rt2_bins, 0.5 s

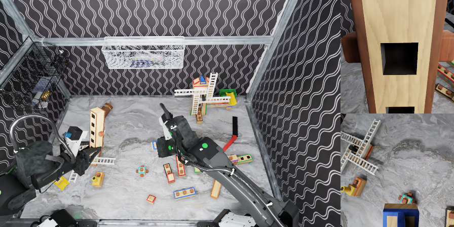R 256 -55 266, 44 59 -68, 41 -80 -43, 5. L 208 158 335, 73 -52 -44, -57 -82 2, 32. Camera -101 -108 914, 62 1 -79, 1 -100 -1

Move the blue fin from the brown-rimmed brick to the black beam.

0 126 121 82 81 152 121 255 128 129 128 128 128 128 255
